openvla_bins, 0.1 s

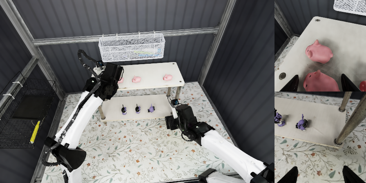R 194 145 817, -18 -8 98, 96 -23 16, 71. L -171 -42 755, -33 -17 93, 91 -30 27, 64. Camera 874, -4 -69 -72

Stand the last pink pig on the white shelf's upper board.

128 128 128 128 128 128 194 127 131 126 125 126 128 177
